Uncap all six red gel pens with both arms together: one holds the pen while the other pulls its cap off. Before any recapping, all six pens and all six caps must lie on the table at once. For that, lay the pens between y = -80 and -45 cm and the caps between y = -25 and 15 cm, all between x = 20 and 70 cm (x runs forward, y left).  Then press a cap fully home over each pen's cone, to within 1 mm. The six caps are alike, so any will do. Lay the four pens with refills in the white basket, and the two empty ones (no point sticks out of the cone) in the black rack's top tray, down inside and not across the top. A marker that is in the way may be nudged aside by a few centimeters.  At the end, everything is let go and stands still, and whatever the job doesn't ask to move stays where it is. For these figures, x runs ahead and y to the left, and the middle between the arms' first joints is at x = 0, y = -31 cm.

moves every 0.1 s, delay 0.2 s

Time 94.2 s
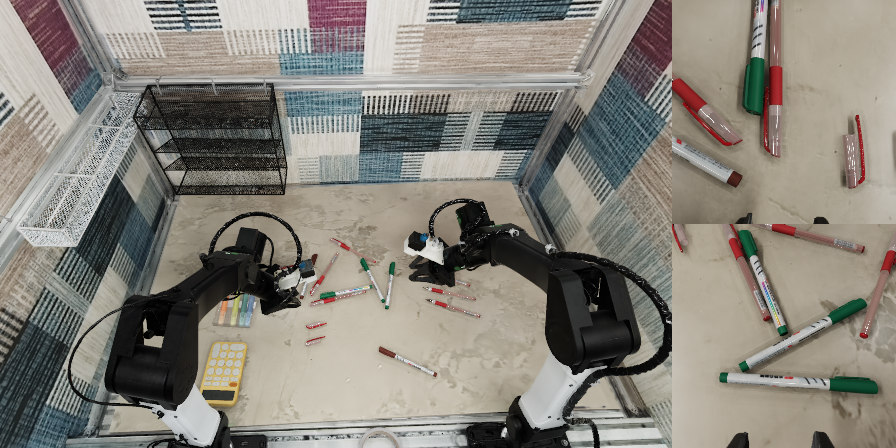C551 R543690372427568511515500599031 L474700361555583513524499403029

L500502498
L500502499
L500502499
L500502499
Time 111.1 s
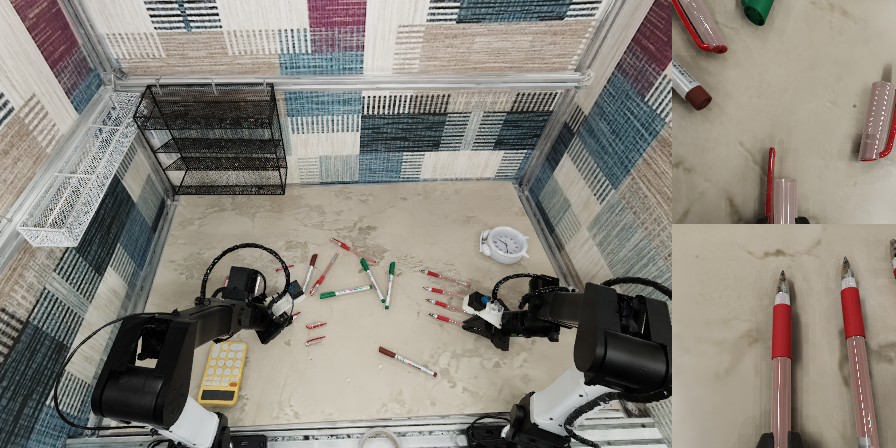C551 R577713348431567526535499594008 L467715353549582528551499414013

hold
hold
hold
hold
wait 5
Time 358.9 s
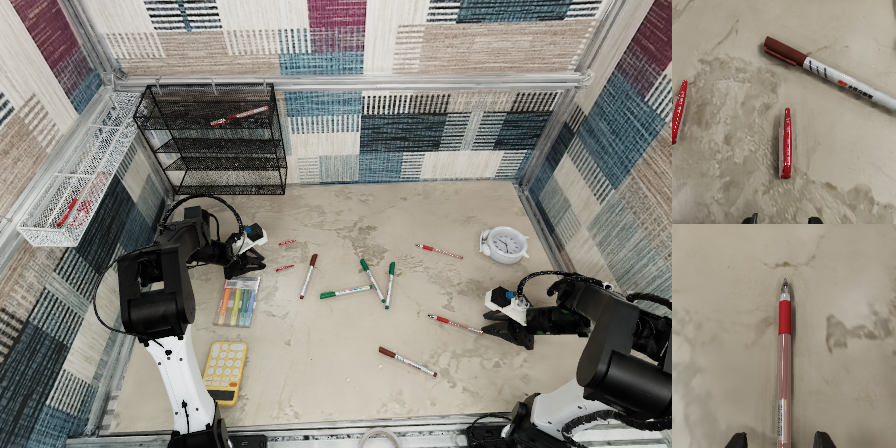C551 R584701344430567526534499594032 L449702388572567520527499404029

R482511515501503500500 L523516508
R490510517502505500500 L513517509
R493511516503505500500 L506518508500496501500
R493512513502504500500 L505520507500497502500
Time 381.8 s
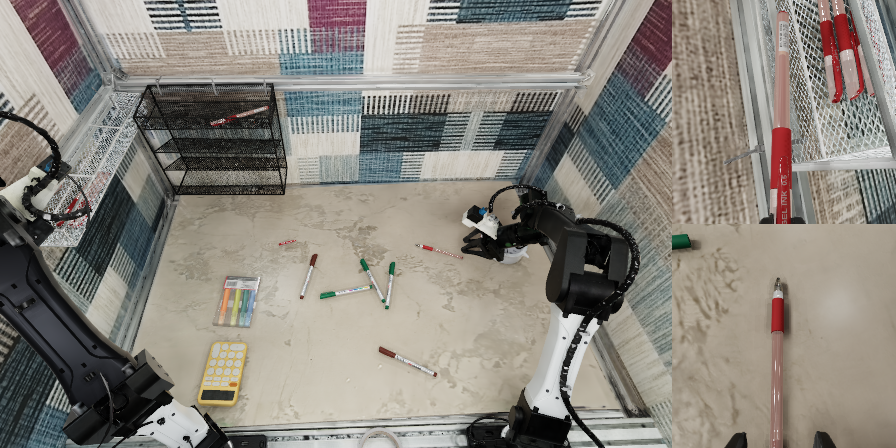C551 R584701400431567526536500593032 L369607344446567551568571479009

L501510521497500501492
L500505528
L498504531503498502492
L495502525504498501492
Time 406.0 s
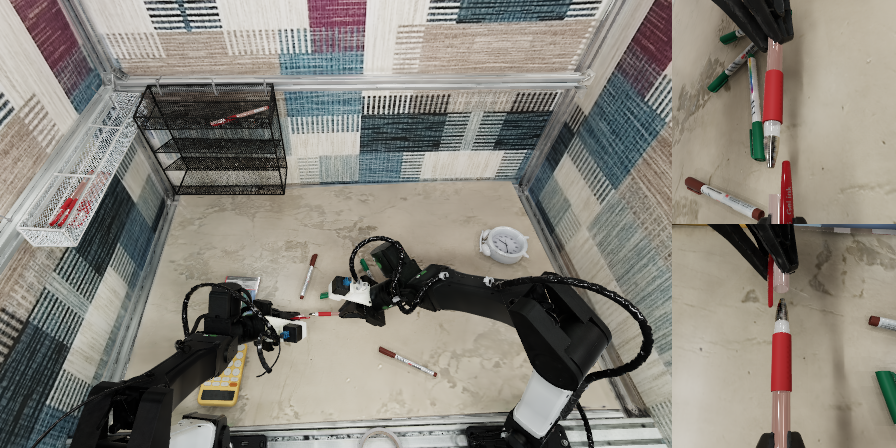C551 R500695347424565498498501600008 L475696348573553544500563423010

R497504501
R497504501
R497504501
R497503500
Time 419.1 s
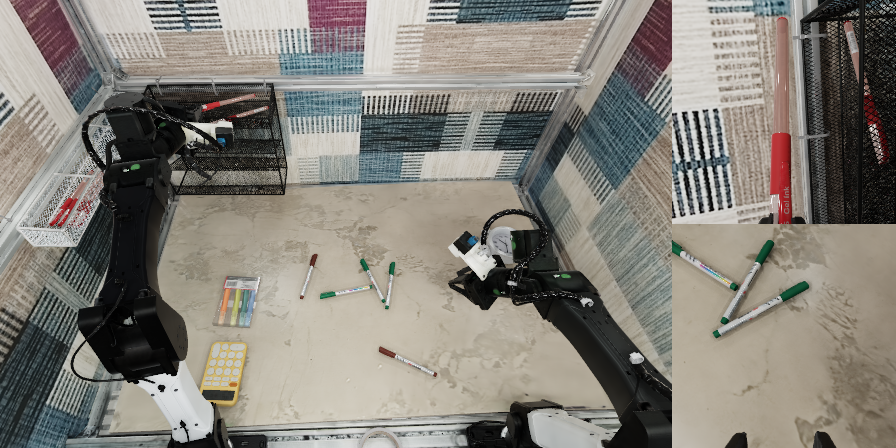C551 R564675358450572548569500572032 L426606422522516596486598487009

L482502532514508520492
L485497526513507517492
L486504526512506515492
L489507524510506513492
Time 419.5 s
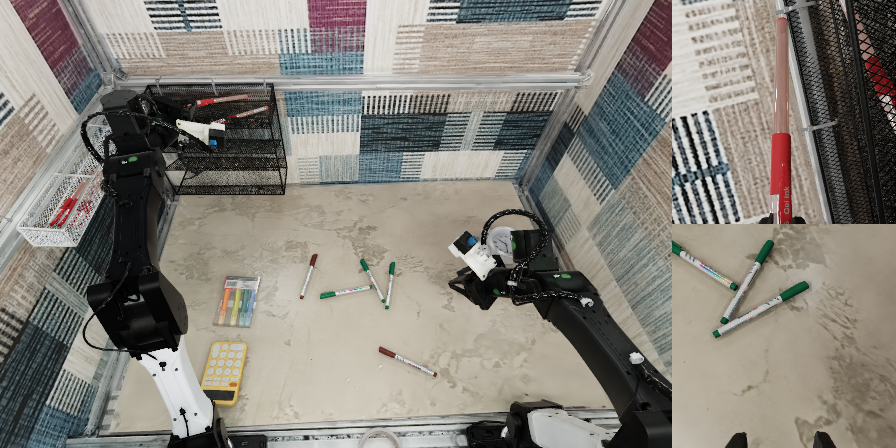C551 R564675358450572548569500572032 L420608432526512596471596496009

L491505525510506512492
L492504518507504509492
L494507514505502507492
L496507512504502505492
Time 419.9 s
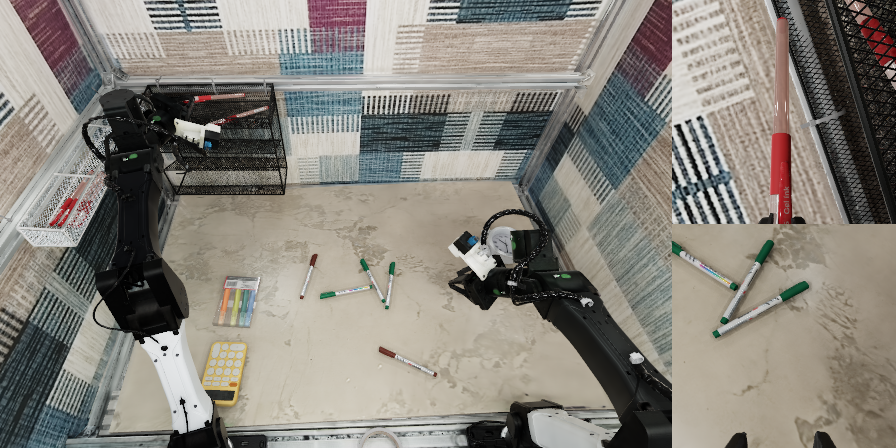C551 R564675358450572548569500572032 L417611439529508595462592504009

L497507513504501504492
L497508512503501503492
L497510511
L498508511
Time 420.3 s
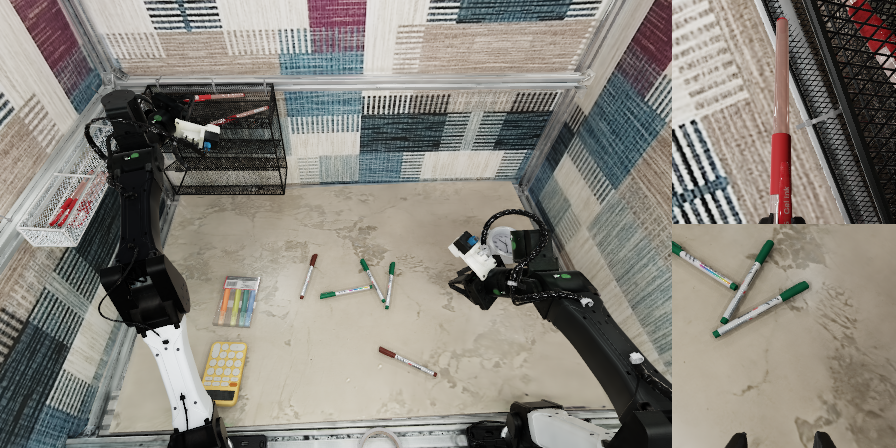C551 R564675358450572548569500572032 L417613441530507595459591506009

L499507511503501502492
L499509511
L499511511
L499509510
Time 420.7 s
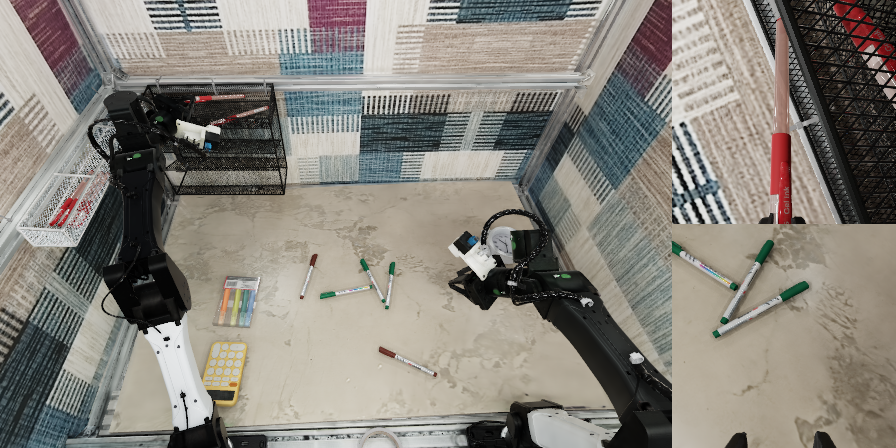C551 R564675358450572548569500572032 L416614443530507595459591506009

L499505507
L499502505
L499501504
L499501504
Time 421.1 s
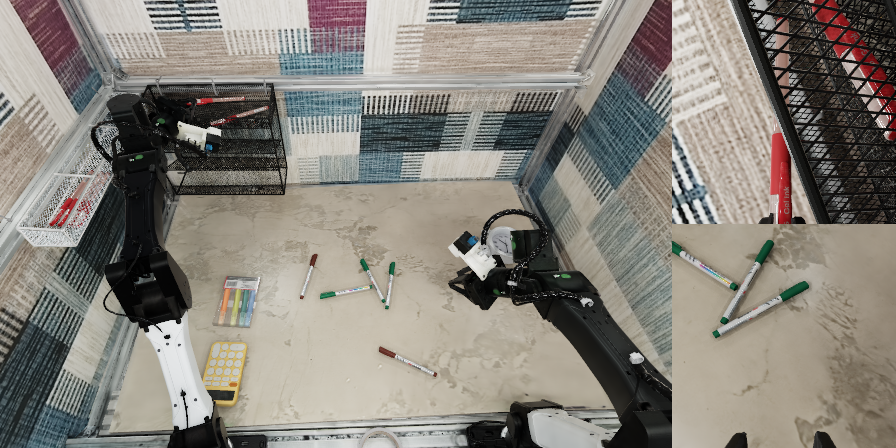C551 R564675358450572548569500572032 L416616444530507595459591506009

L499501504
L499502504
L500502503
L500502502
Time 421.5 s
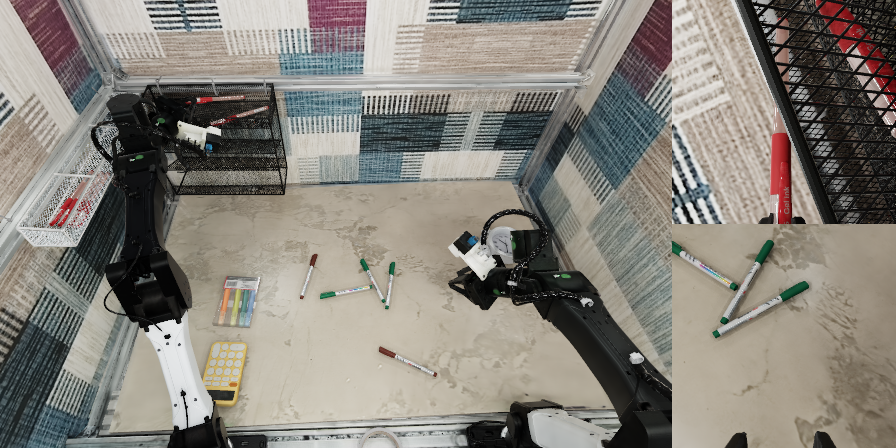C551 R564675358450572548569500572032 L416616445530506595458590508009

L500502501
L500502501
L500502500
L500502500
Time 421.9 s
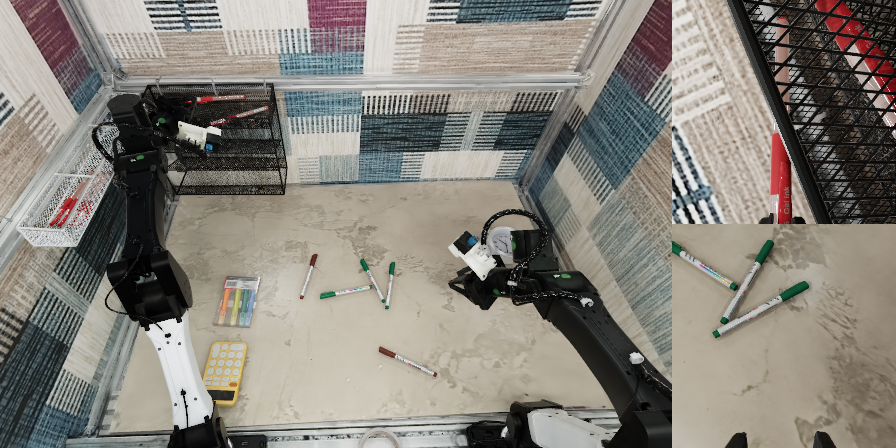C551 R564675358450572548569500572032 L416616445530505595457590509009

L500502500
L500502500
L500502500
L499502500
L499502500
L500502500
L500502500
L500502500
L500502500
L500502500
hold
L499502500
L500502500
L500502501499500499514
L500501500499500499514
L500501500499500499512
L498506501497498499500
L498505501491498484500
L498504501486498468500
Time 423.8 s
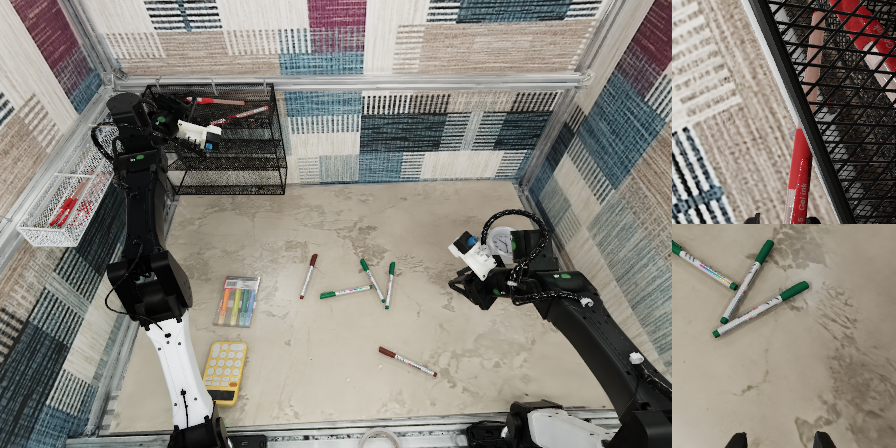C551 R564675358450572548569500572032 L416614445532503595457590512022

L498503501481498452500
L498501502480498442500
L499498501479497436500
L499498501478497432500
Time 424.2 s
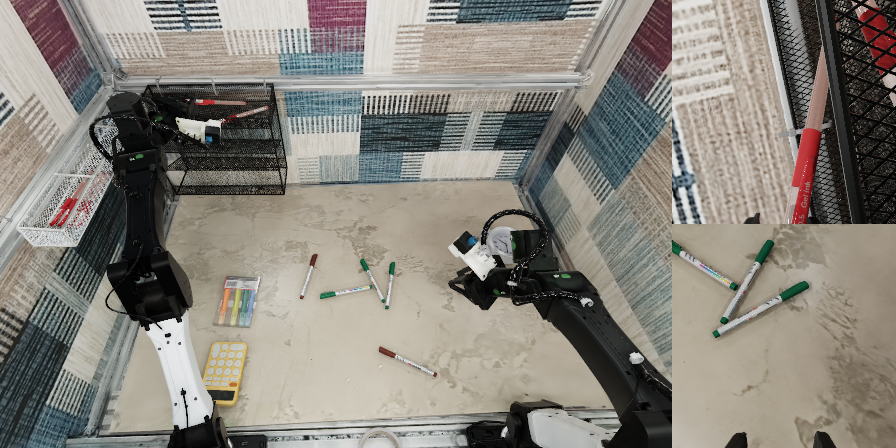C551 R564675358450572548569500572032 L415615445531506595490599497022

L500501501477498431500
L500504501476498430500
L501505502482499449500
L502506502488500467500
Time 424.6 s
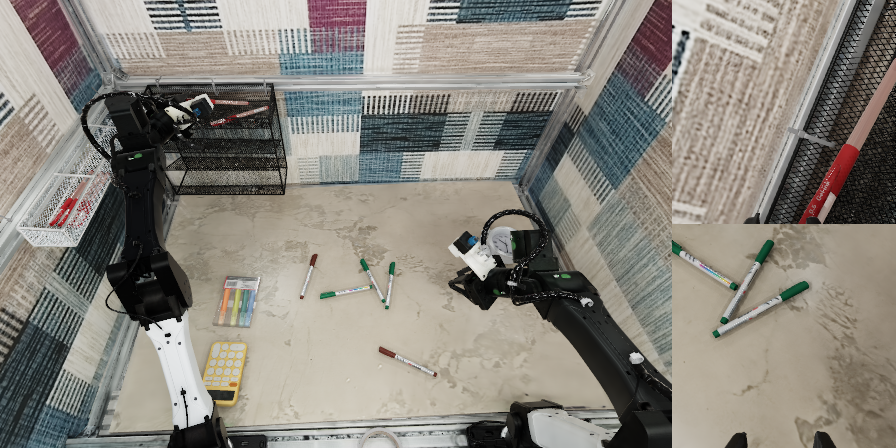C551 R564675358450572548569500572032 L413614445530504595550585480022

L502505502493501482500
L502504502496501490500
L502504502497501495500
L502504502498501497500
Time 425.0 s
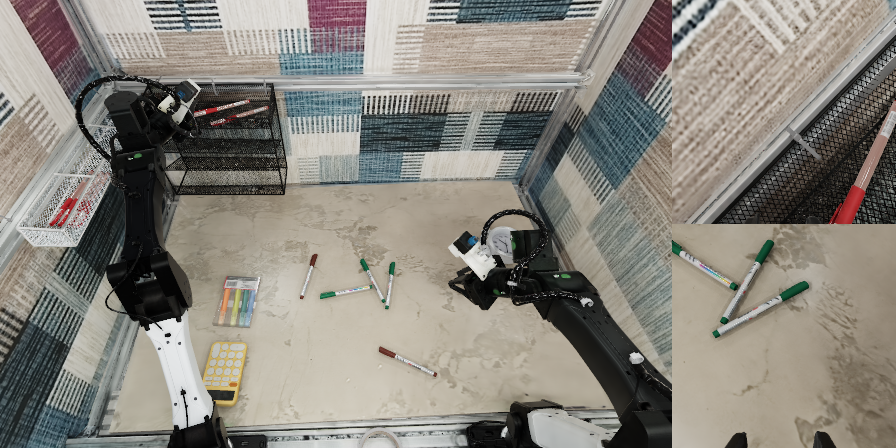C551 R564675358450572548569500572032 L413615445531505595570567474022

L502503501
L502503501
L502503501
L502503501
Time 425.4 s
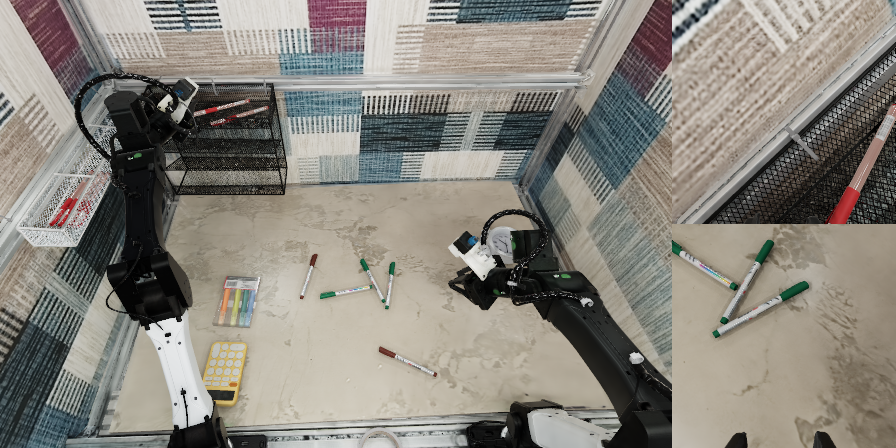C551 R564675358450572548569500572032 L413615445531505595572564473022

L502503501
L502503501
L501503501
L501503501
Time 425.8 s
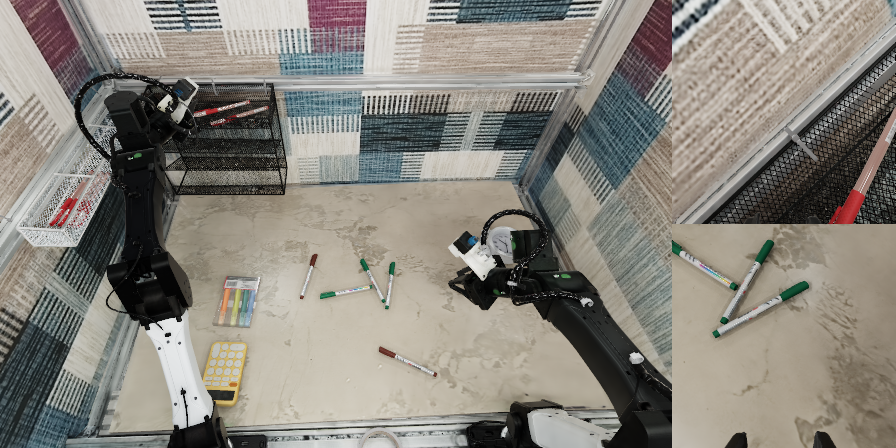C551 R564675358450572548569500572032 L413615445531505595572564473022

L501503501
L501503501
L501503501
L501503501
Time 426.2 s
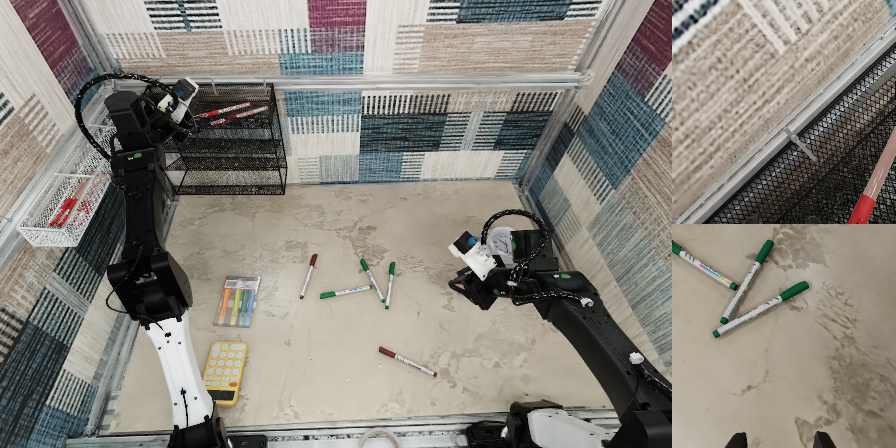C551 R564675358450572548569500572032 L413615445531505595572564473022

L501503501
L500503501
L500503501
L500503501
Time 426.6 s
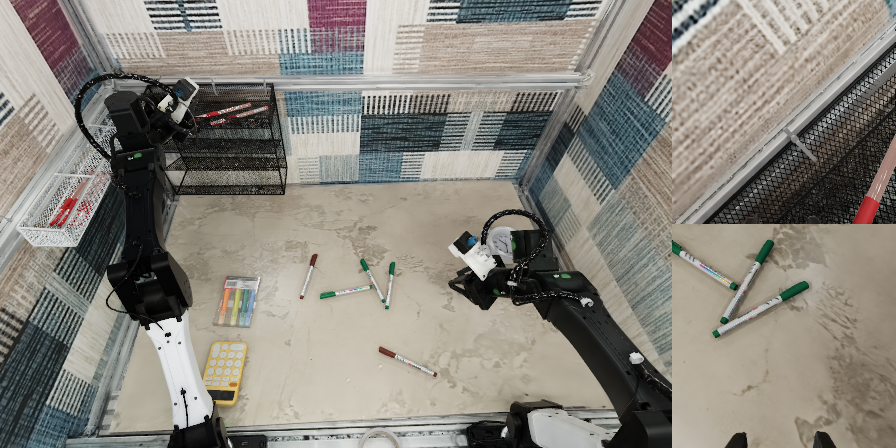C551 R564675358450572548569500572032 L413615445531505595572564473022

L500503501
L500503501
L500502501
L500502501
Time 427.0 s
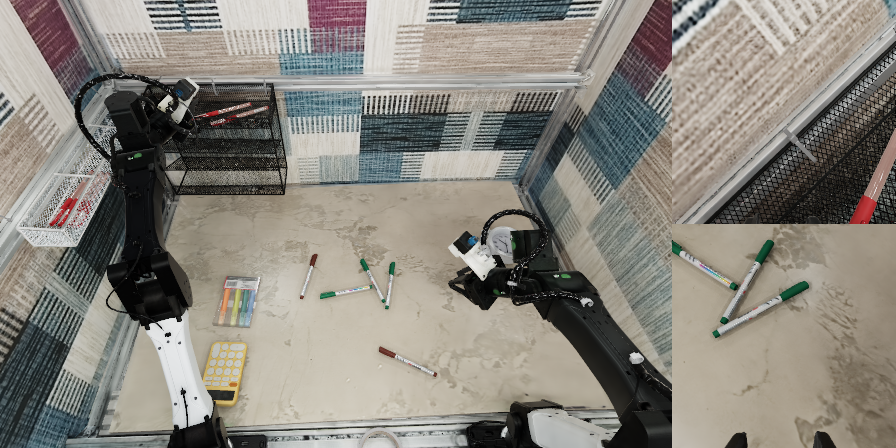C551 R564675358450572548569500572032 L413615445532505595571565473022

L501501490
L502499479498499500500
L504499465496498500500
L504494456495498500500
L504489452496497501500
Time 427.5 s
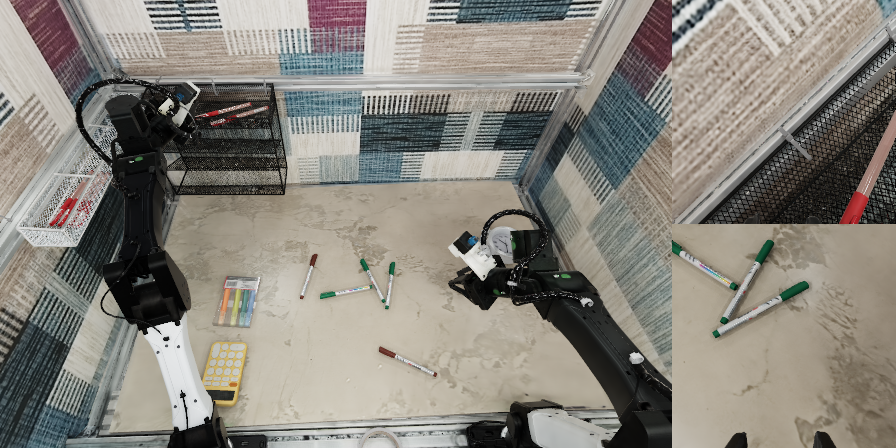C551 R564675358450572548569500572032 L415617442532506595571564472022

L506491452495498501500
L508484451497499501500
L510473450500499502500
L514468451502500503500
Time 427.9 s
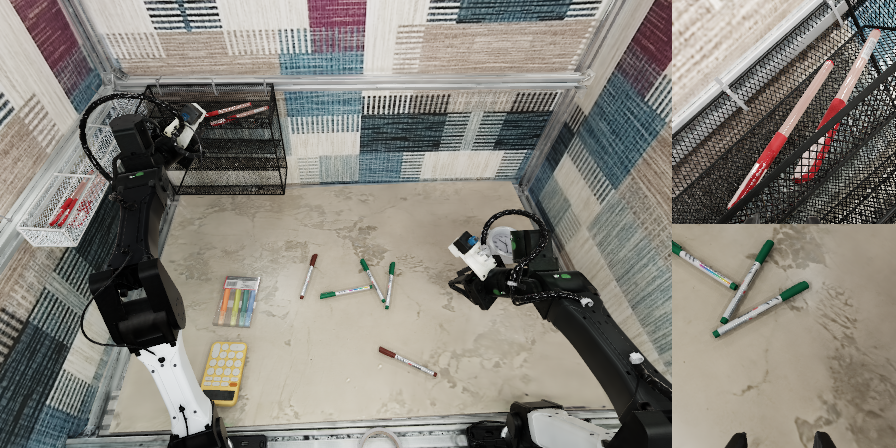C551 R564675358450572548569500572032 L418631431532522592573556461022

L517469453502501503500
L518474457501502502500
L519481459500502501500
L518485460498502501500
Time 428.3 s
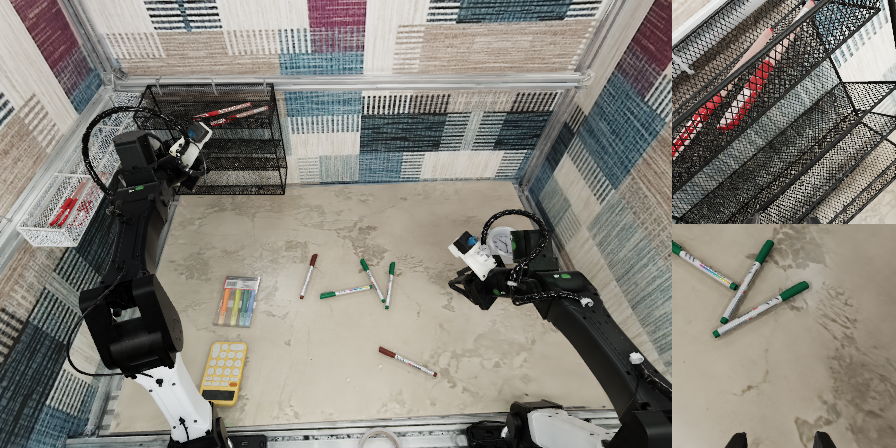C551 R564675358450572548569500572032 L423636419534532588573550454022

L518486460498502501500
L518484461499502501500
L518485461499502501500
L518486462499502501500
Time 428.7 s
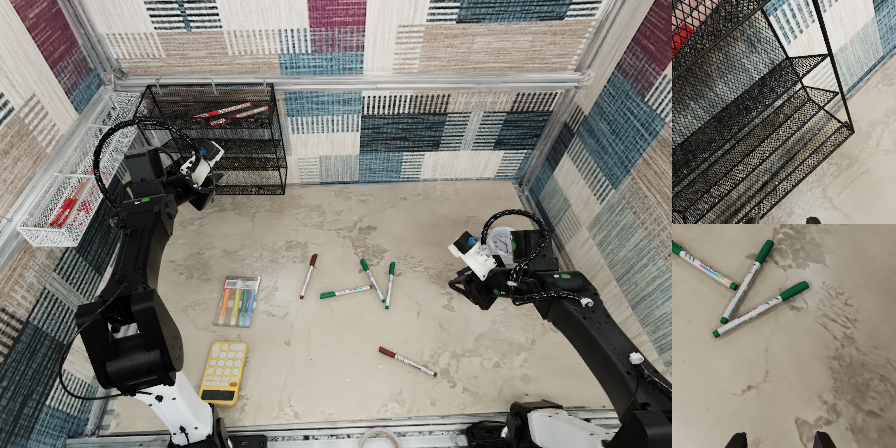C551 R564675358450572548569500572032 L430645409538543582573541445022

L517488463499502501500
L516489464498502501500
L514489467499502501500
L509482476
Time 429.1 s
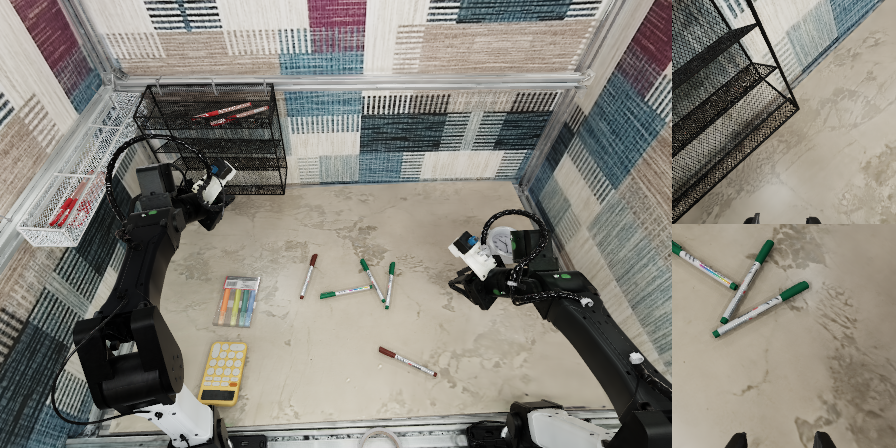C551 R564675358450572548569500572032 L437653399543552574571531437022

L507480480504500502500
L505478483505500502500
L505476484505500502500
L503475485506500502500
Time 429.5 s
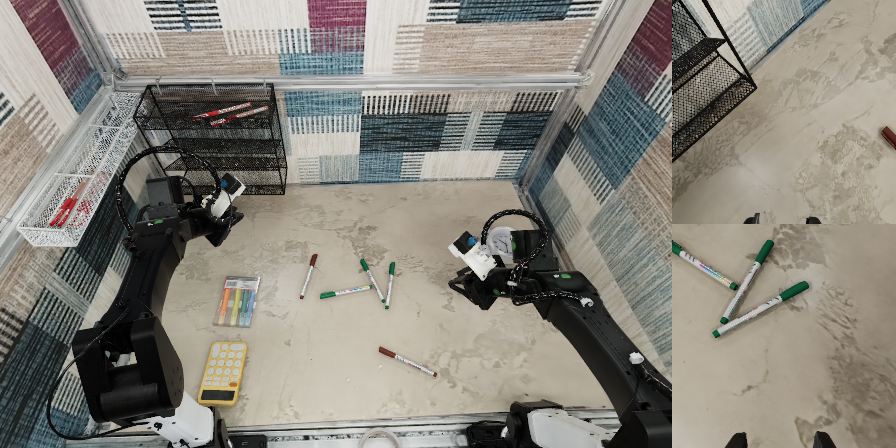C551 R564675358450572548569500572032 L441659392545558568570524433022

L502474488507499502500
L501473489507499502500
L501472491508499502500
L500472492508499502500
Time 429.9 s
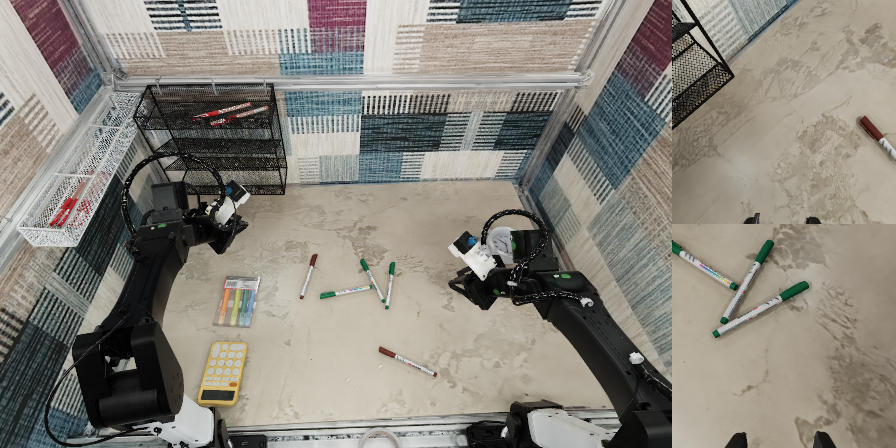C551 R564675358450572548569500572032 L443662389546561564569520431022

L500473492508499502500
L500472493509499502500
L499470495510499502500
L497468497510498502500
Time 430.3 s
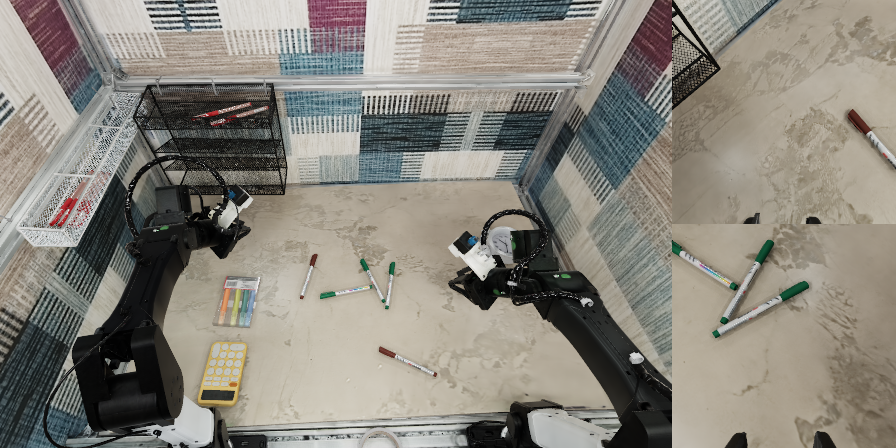C551 R564675358450572548569500572032 L445664386547563562569517430022

L496466499511498502500
L496466499511498502500
L496465500511498502500
L496465500511498502500
L496468500511499502500
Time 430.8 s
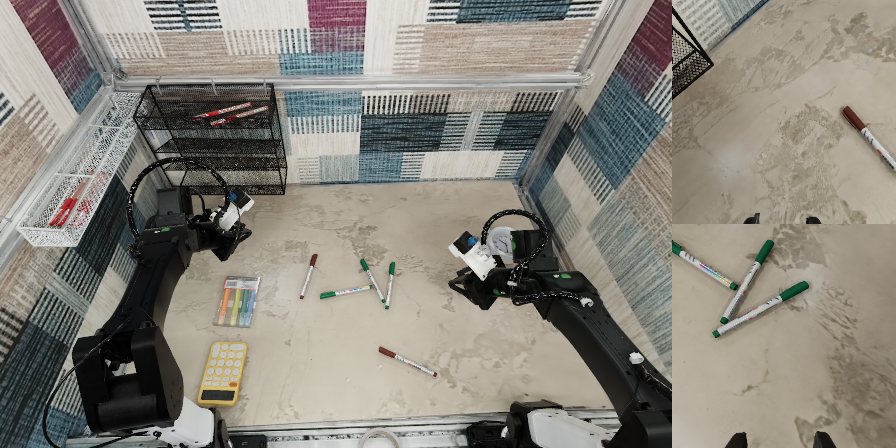C551 R564675358450572548569500572032 L445664386547563562569517430022

L497475501508499501500
L497484504506499501500
L498491505504499500500
L498495504
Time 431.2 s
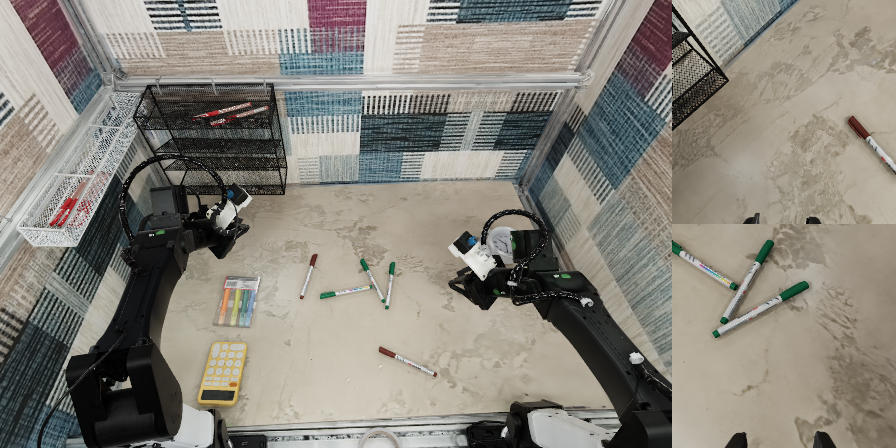C551 R564675358450572548569500572032 L445657385546559566569523431022

L499496503
L499498501
hold
hold
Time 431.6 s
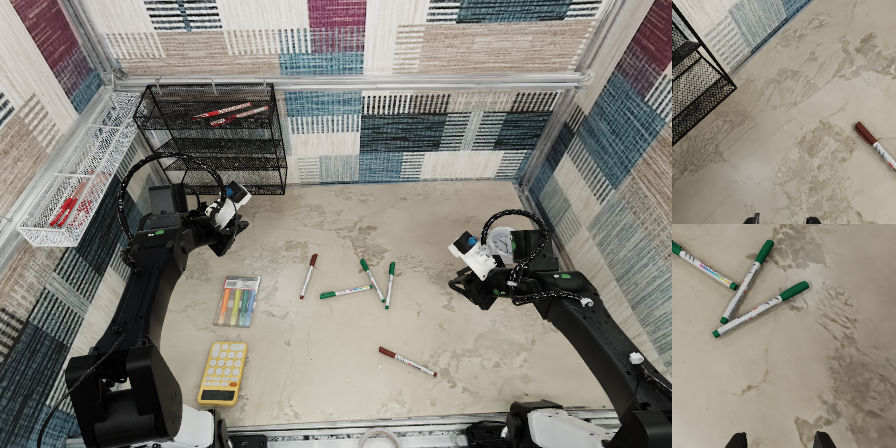C551 R564675358450572548569500572032 L445656386546558568569525432022

hold
hold
hold
hold
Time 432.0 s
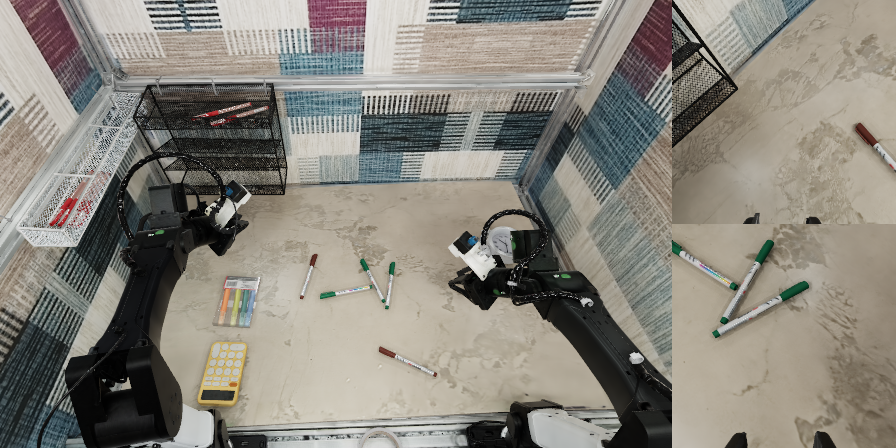C551 R564675358450572548569500572032 L445656386546558568569525432022

hold
hold
hold
hold
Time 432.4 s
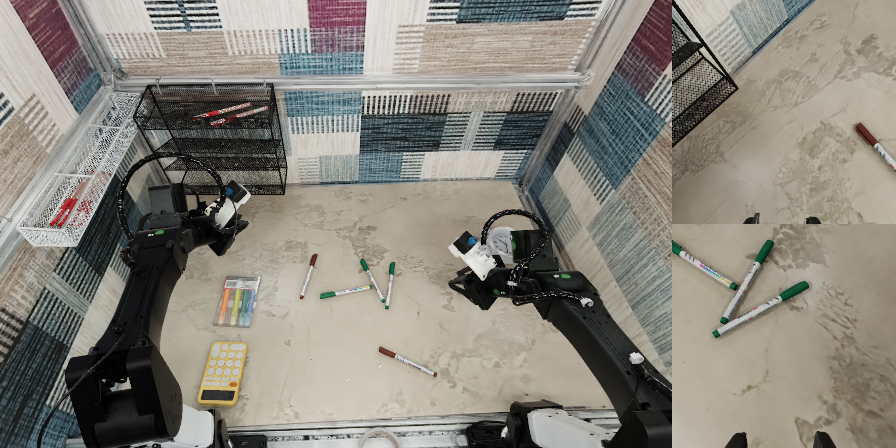C551 R564675358450572548569500572032 L444656386545558568569525432022

hold
hold
hold
hold
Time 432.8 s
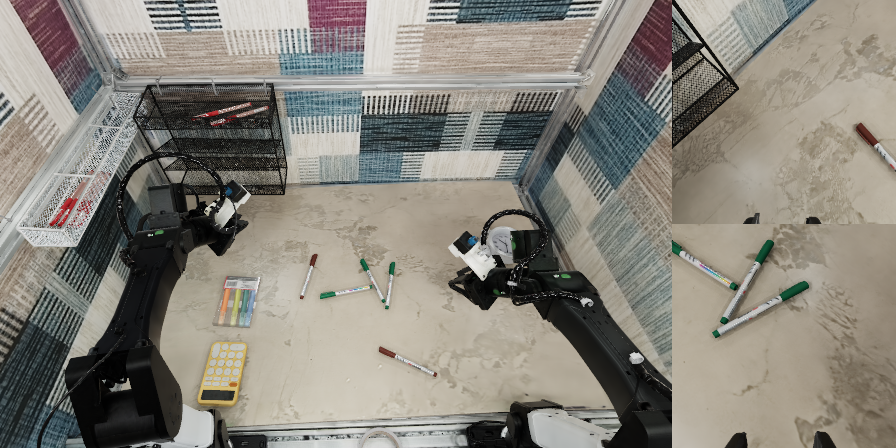C551 R564675358450572548569500572032 L444656386545558568569525432022

done
